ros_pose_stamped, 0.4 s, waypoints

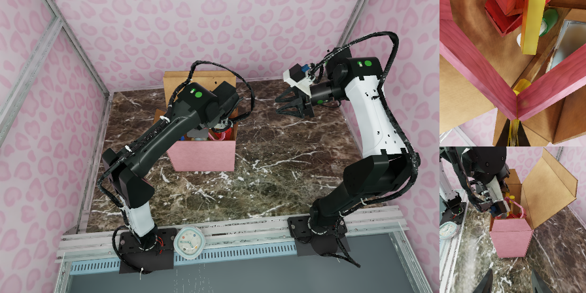R 283 -162 340, 14 88 -46, 99 -15 0, 41. L 307 110 265, 54 33 -78, -84 12 -53, 6. Camera -164 39 869, 52 -2 -85, -8 -100 -3
right_pose: {position: {x: 0.2835, y: -0.1621, z: 0.3402}, orientation: {x: -0.649, y: -0.557, z: -0.393, w: 0.337}}
right_gripper: {position: 0.0415}
left_pose: {position: {x: 0.3067, y: 0.1099, z: 0.2646}, orientation: {x: -0.659, y: 0.674, z: -0.077, w: 0.326}}
left_gripper: {position: 0.0058}

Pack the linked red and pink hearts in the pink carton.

right_pose: {position: {x: 0.2835, y: -0.1621, z: 0.3402}, orientation: {x: -0.650, y: -0.556, z: -0.393, w: 0.338}}
right_gripper: {position: 0.0418}
left_pose: {position: {x: 0.3048, y: 0.1073, z: 0.2329}, orientation: {x: -0.686, y: 0.674, z: -0.040, w: 0.269}}
left_gripper: {position: 0.0000}
